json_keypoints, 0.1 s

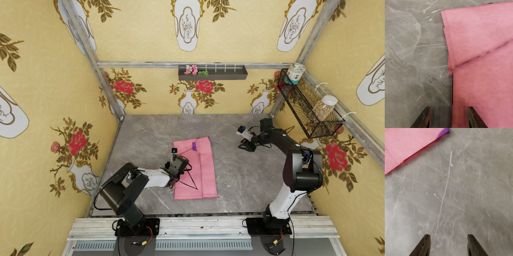R 406 -245 92, 32 52 -79, 83 -55 -2, 40. L 321 151 23, 73 7 -68, 6 -100 -4, 39. Camera -122 50 877, 64 0 -77, -1 -100 0
{"right": {"points": [367.3, -307.1, 187.5, 381.2, -228.7, 92.8, 431.1, -261.9, 91.6]}, "left": {"points": [233.2, 142.8, 104.1, 322.8, 121.9, 21.5, 319.2, 181.1, 24.0]}}

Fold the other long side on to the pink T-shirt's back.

{"right": {"points": [367.4, -307.2, 187.4, 381.1, -228.9, 92.6, 431.3, -262.3, 91.5]}, "left": {"points": [246.1, 138.1, 105.4, 338.0, 114.8, 25.9, 334.4, 174.6, 26.8]}}
